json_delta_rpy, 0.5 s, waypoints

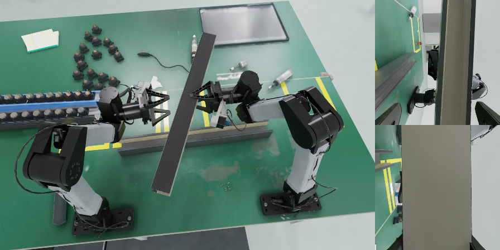R 326 -16 215, -7 100 5, -9 -5 99, 57. L 326 75 194, 13 -99 -4, 0 -4 100, 88. Camera -125 35 837, 50 -3 -87, -9 -100 -2

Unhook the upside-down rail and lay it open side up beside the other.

{"right": {"position": {"x": 11.0, "y": -1.0, "z": -26.3}, "rotation": {"roll": -1.4, "pitch": 4.9, "yaw": -3.4}, "grip": 0.18}, "left": {"position": {"x": -7.1, "y": -3.7, "z": -5.3}, "rotation": {"roll": -0.3, "pitch": 1.2, "yaw": -1.7}}}
